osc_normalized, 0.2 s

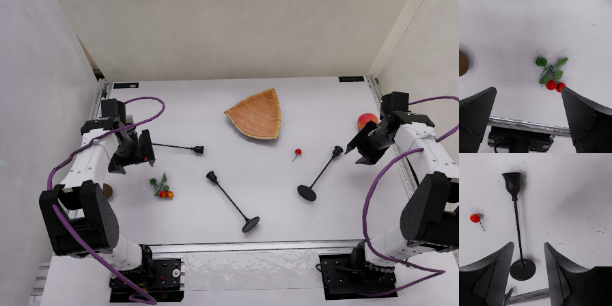R 329 -339 118, 33 0 -94, -67 -71 -23, 41. L 307 350 116, 27 7 -96, 27 -96 1, 87. Camera -97 42 888, 50 2 -87, -1 -100 -2

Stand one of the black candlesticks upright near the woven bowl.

[0.002, 0.036, -0.013, 0.023, 0.078, 0.020, 0.08, -0.023, -0.106, -0.009, -0.040, 0.054, 0.035, -0.05]
